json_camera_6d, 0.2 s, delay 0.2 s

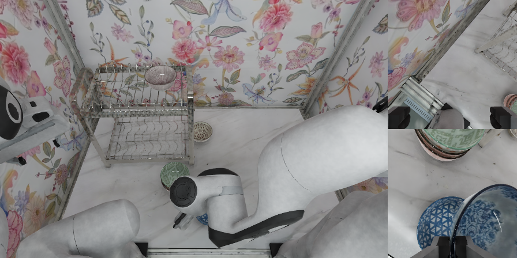R 33 259 753, 20 41 89, 67 -72 17, 5. L -415 61 591, 0 64 77, 77 -49 41, 78. Camera 880, 0 -64 -77
{"right": {"position": [0.033, 0.259, 0.753], "rotation": [-0.711, -0.563, 0.421, 0.673, -0.719, 0.175], "gripper": 0.005}, "left": {"position": [-0.415, 0.061, 0.591], "rotation": [-0.639, -0.593, 0.490, 0.769, -0.493, 0.407], "gripper": 0.078}}

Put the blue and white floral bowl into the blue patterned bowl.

{"right": {"position": [0.024, 0.275, 0.745], "rotation": [-0.699, -0.552, 0.454, 0.673, -0.723, 0.157], "gripper": 0.000}, "left": {"position": [-0.415, 0.061, 0.591], "rotation": [-0.639, -0.593, 0.490, 0.769, -0.493, 0.407], "gripper": 0.078}}
